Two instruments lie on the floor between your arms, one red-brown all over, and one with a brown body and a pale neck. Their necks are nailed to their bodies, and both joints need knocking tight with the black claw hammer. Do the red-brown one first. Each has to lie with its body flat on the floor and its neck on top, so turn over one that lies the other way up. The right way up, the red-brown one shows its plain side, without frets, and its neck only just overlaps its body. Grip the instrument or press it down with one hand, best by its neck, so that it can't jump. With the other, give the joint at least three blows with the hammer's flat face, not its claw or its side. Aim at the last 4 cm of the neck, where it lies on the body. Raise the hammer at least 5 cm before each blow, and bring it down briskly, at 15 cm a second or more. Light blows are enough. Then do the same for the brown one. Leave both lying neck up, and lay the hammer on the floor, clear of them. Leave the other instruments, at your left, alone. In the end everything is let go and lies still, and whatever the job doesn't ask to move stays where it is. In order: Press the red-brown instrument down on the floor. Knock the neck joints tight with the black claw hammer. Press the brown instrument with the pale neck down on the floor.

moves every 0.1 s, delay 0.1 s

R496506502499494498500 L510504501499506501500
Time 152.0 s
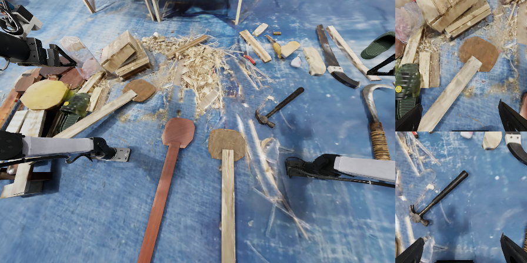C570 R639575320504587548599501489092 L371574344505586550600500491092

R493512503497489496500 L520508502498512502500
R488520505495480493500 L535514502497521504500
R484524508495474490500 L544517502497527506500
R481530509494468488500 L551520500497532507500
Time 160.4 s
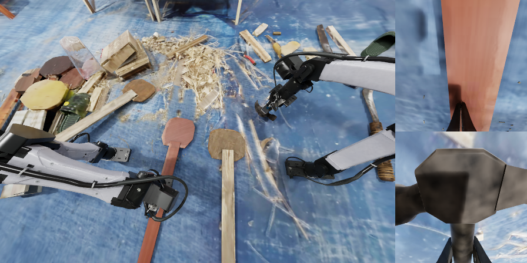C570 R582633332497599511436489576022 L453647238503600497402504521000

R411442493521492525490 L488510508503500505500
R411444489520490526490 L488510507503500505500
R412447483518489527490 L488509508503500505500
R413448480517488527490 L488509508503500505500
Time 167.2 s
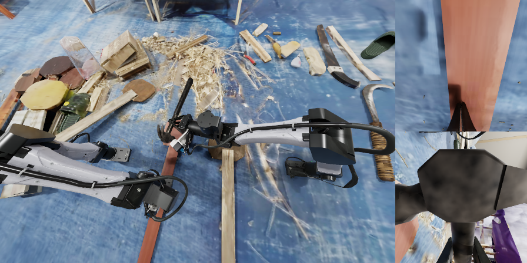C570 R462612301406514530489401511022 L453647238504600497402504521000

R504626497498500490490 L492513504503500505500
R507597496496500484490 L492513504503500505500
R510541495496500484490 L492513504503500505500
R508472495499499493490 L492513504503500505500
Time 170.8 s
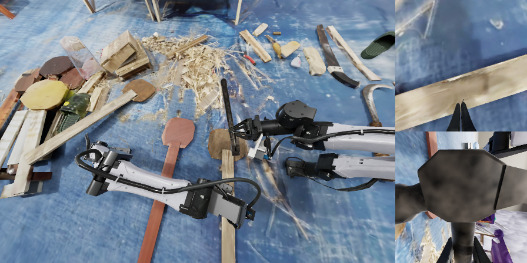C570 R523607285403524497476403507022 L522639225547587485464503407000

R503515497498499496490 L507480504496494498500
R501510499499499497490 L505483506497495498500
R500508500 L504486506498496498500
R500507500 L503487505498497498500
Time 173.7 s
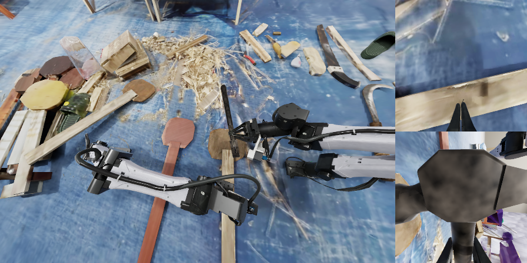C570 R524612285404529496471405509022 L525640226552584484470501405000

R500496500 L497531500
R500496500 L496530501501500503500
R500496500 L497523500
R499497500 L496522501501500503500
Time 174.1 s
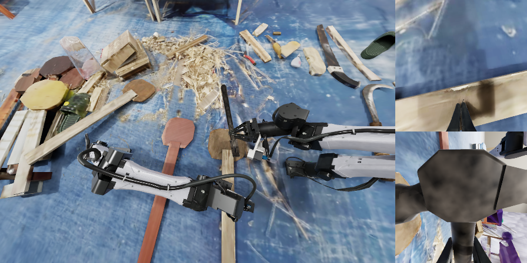C570 R524612286404528496472404509022 L525644226553583484470501405000

R499498500 L496522501501500503500
L496521501501500503500
L496519501501500503500
L496519501501500503500
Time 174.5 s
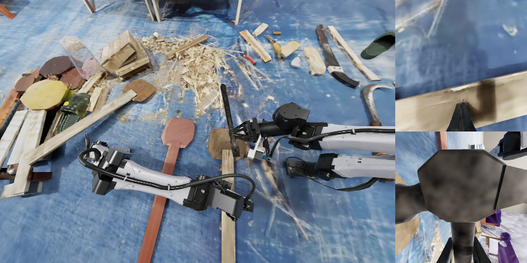C570 R524612285404527495472404508022 L525646226553583484470500405000

L496517501501500503500
L497515500501500503500
L497514500501500503500
L498514501
L498514501
L498513501
L498513501
L498513501
L498513501
L498513501
L498513500
L497513500
L497513501
R500499500 L498515501
L497516501
L497516501
R501499500 L497516501
R501527500 L497516501
R501556500 L497516501
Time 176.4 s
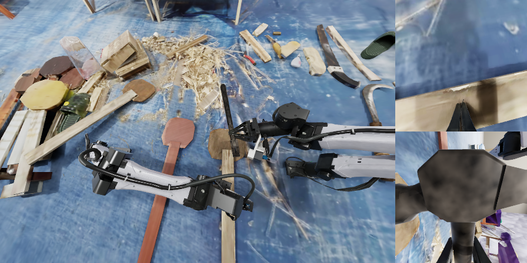C570 R523611286403523496476403506022 L525646226552584484470501405000

R504588498497500496490 L497516501
R508607494493500491490 L497516501
R509548494494500491490 L498516502
R508482494495500494490 L497516502
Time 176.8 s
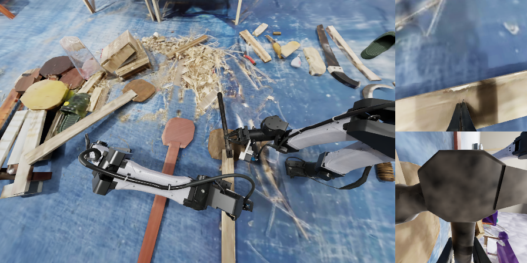C570 R522632287402521496478403508022 L525646226553584484470501405000

R509452493499500494490 L497516501
R503427495504499502490 L497516501501500503500
R496428500506500507490 L497516501501500503500
R492440503506500509490 L497516501
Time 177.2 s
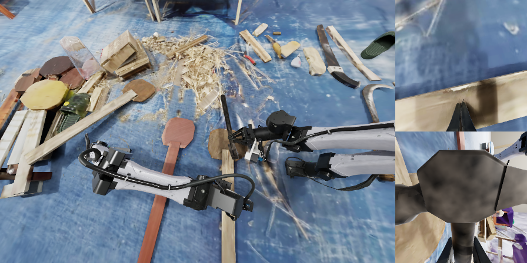C570 R527623285406533494467407514022 L525646226553584484470501405000

R493493503505500506490 L497516501
R497539501502500503490 L497516501
R500577499 L497516501
R508606493494500490490 L497516501
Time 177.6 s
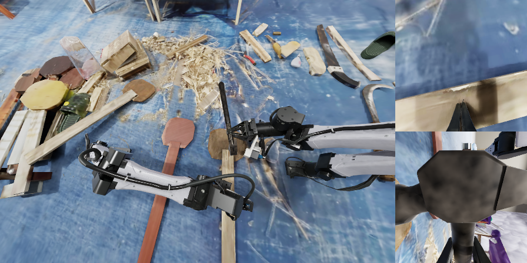C570 R522617288402518497482402503022 L525646226553584484470501405000

R509551491494500490490 L497516501
R508484493496500493490 L497516501
R508451493500499494490 L497516501501500503500
R502427495504498502490 L497516501501500503500
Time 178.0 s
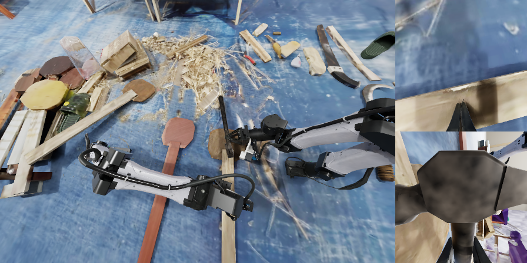C570 R525632286405531496469406514022 L525646226553583484470501405000

R494426500507499508490 L497516501501500503500
R491438502507499509490 L497516501501500503500
R493492501504499506490 L497516501501500503500
R496539499502499503490 L497516501501500503500
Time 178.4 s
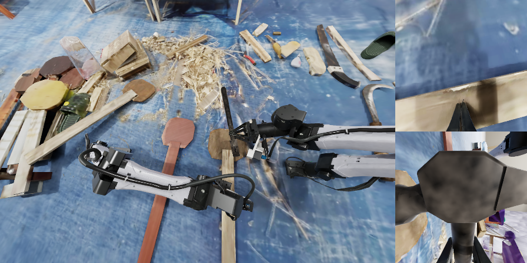C570 R525614287403526497474404508022 L525646226553583484470501405000

R500577497 L497516501501500503500
R508606492494499491490 L497516501501500503500
R509551490494499490490 L497516501501500503500
R507484491496499493490 L497516501501500503500
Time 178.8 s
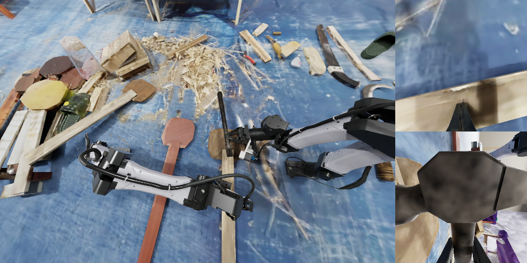C570 R523631288402521497479403507022 L525646226553583484470501405000

R508451490500499494490 L497516501501500503500
R502427493504498502490 L497516501501500503500
R495429498506499507490 L497516502501500503500
R491440501506499509490 L497516502501500503500
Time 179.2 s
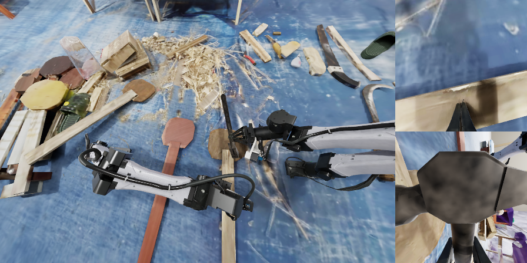C570 R527620286405532496468406513022 L525646226553583484470501405000

R493493500504499506490 L497516501501500503500
R496539498502499503490 L497516501501500503500
R499576495 L497516501501500503500
R507606490494499490490 L497516501501500503500
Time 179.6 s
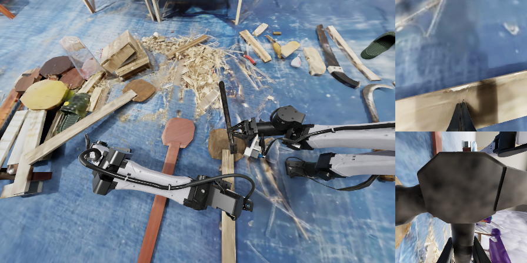C570 R523620289402518498482402504022 L525646226553583484470501405000

R508551489494499490490 L497516501501500503500
R506484490496499493490 L497516501501500503500
R507451489499498494490 L497516501501500503500
R501427492504497502490 L497516501501500503500
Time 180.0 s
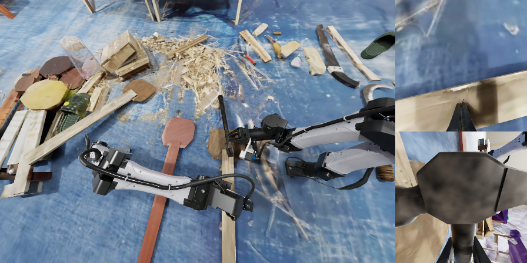C570 R527631287406534496466407515022 L525646226553583484470501405000

R493427497507498508490 L497510501501500503500
R490438499507498510490 L497504501501500503500
R492463498504498506490 L497504501501500503500
R495482496502498502490 L497504501
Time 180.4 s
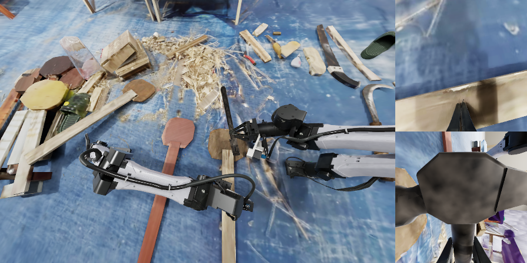C570 R526615287404529497471405511022 L525646226552584484470501405000

R495486495502498502490 L497504501
R494483496503498504490 L497504501
R494482496503498504490 L497504501
R494483496503498504490 L498503501
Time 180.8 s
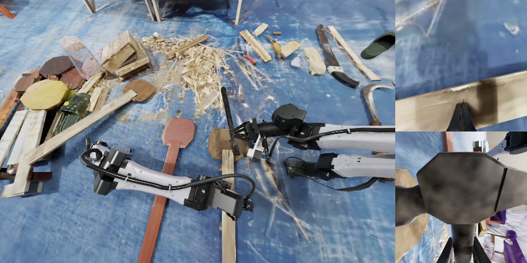C570 R526616287405530497470405512022 L525646226552584484470501405000

R495483497503498504490 L498504501
R497486499502499503490 L498504500
R499492500 L498503500
L498503501
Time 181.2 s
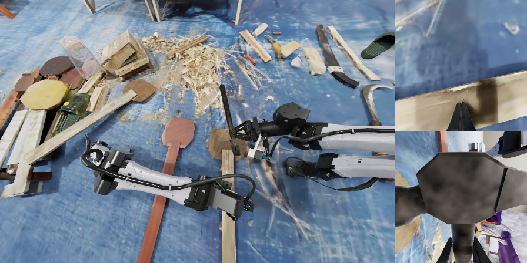C570 R525611286404527496473404509022 L525646226552584484470501405000

R500502499 L498503501
L498503501
L498503500
L498503501
L498503501
L498503501
R506503510500503495490 L498495500
R513504521500507491490 L498487501
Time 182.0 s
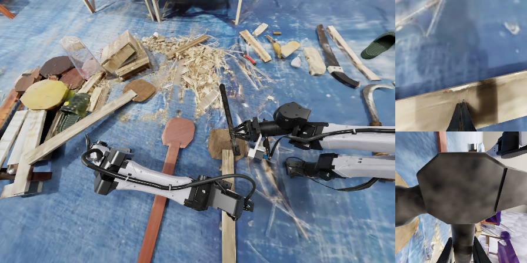C570 R525612286405530495470405510022 L525646226552584484470501405000

R522502537501512486490 L495474502
R528496553503516483490 L496462502
R533495565504520479490 L487451504499500496500
R538498570505521477490 L480439506498500494500
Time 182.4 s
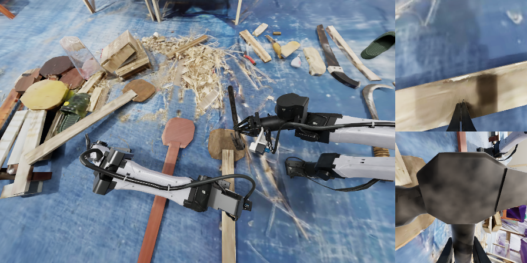C570 R533616294413549502452415520022 L521646227546588486470501405000

R544504568503521474490 L473432508498500492540
R548512566499521472490 L474424508497500488540
R554523559495521470490 L482420506496500485540
R560531553491521469490 L489422504495500484540
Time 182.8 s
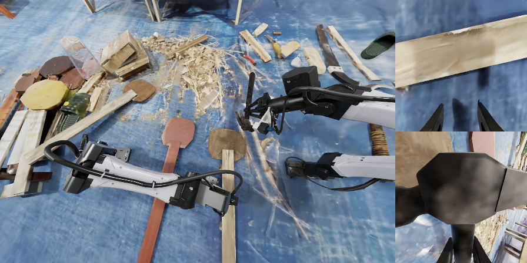C570 R547615314433572517435432535022 L506643232538592489470501405043

R566535543489521469490 L500434500495501485540
R569537536487521470490 L507446498495501486524
R573541524485520472490 L511452496496501486508
R575545514483520472490 L512453495496501486500
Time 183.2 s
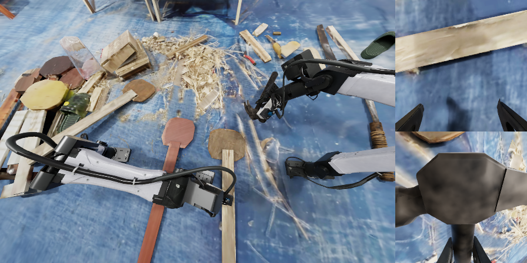C570 R566623326463591517429460558022 L502637233540591488470500405090

R571548503482518474490 L513450495496501486500
R566550496482517477490 L514449496496501486500
R554549492484514481490 L511453497496500487500
R545549488485512484490 L509461497497500490500
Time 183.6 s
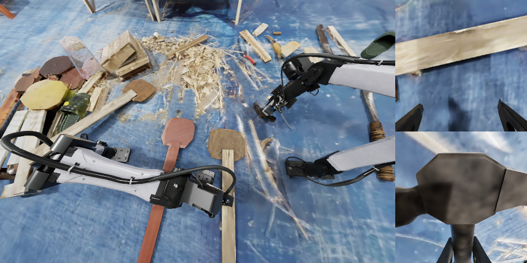C570 R585634330485599507435485574022 L503633233544589487470501405090

R534548484487508487490 L504474498498500494500
R526548481489505490490 L502489499
R522544477489504491490 L502496499
R521541475489504492490 L502497499
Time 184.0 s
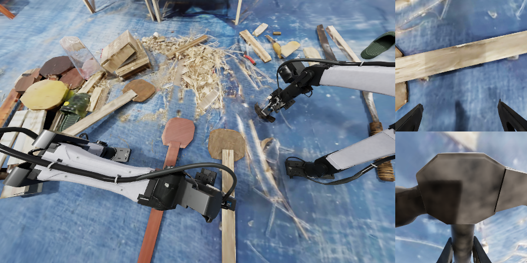C570 R589643332491599505438490578022 L505626233550585485470501405090

R521534476489503492490 L502497500
R521528476489503492490 L502497499
R520526475489503493490 L502497499
R520525475489503493490 L502497499
